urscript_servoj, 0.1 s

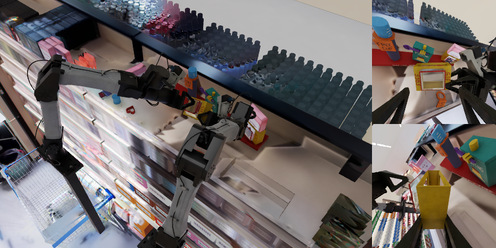R joints 8 120 86 -20 -63 -4, 449 -82 163, 13 92 -38, 62 -37 -69, 36. L joints -39 104 80 -12 -11 -35, 431 -4 229, 75 -35 -56, -15 -91 38, 92. Camera -190 -532 1023, 50 42 -75, 64 -77 0
servoj([0.1475, 2.1025, 1.4946, -0.3528, -1.0912, -0.0631]) # right
rq_move(155) # right
servoj([-0.6804, 1.8091, 1.4000, -0.2017, -0.1957, -0.6062]) # left
rq_move(2) # left

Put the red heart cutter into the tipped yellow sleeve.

servoj([0.1497, 2.1036, 1.4928, -0.3523, -1.0912, -0.0812]) # right
rq_move(255) # right
servoj([-0.6322, 1.7232, 1.3044, -0.2517, -0.1424, -0.5555]) # left
